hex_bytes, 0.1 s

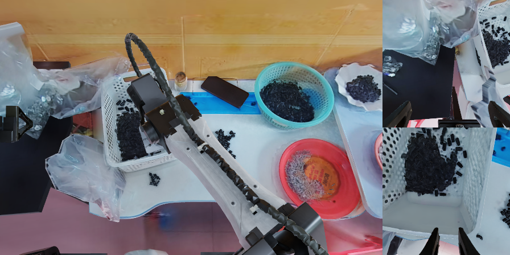R -74 570 263, -17 94 31, 93 5 35, 26. L -374 431 230, -1 89 45, 100 1 -1, 93. Camera 728, 0 89 46, 100 0 0

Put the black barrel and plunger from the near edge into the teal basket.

7B48437CD7FB8297F2B66800800800800800800000
